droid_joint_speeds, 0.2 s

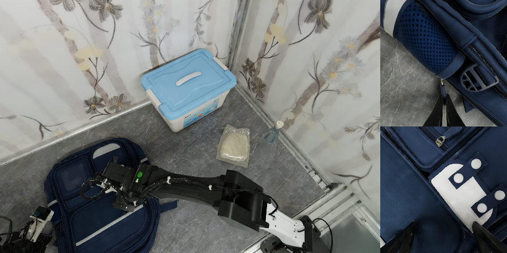R joints 46 137 113 -39 -2 -5, 397 107 52, 30 36 -89, 77 -64 0, 85. L joints 20 117 75 -41 17 63, 385 394 15, 22 -22 -95, -71 -70 0, 7. Camera 145 -9 787, 44 -24 -87, -48 -88 0

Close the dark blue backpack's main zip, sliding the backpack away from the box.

[0.00, 0.00, 0.00, 0.00, 0.00, 0.00, 0.11, 0.08, -0.40, -0.52, 0.06, -0.03, 0.05, 0.98]
